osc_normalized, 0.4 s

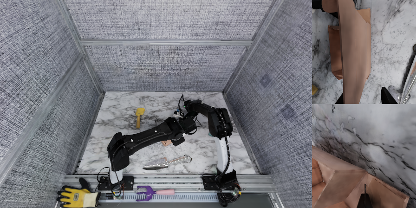R 349 -95 13, -32 55 -77, 38 -67 -64, 0. L 217 -41 160, 35 -11 -93, -84 -48 -25, 38. Camera -124 72 881, 64 0 -77, 0 -100 0

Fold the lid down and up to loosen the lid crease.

[0.000, 0.000, 0.000, 0.003, -0.008, 0.000, 1.00, 0.018, -0.033, -0.015, -0.048, 0.098, 0.005, 0.17]
